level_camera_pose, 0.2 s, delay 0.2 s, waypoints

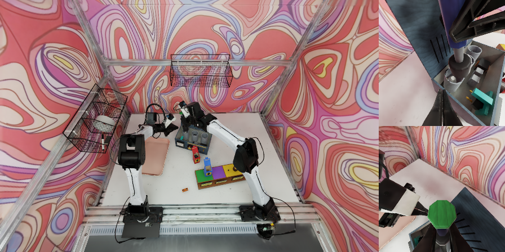R -41 681 622, -52 59 62, 77 0 64, 20. L -91 766 616, 84 41 36, 40 -2 -92, 0. Camera 886, 0 77 64, 100 0 0
R490670406448559562577500564020 L477692404584541536540498408000

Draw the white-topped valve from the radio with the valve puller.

R490670406448558563578501563003 L478689405586538535538501407000
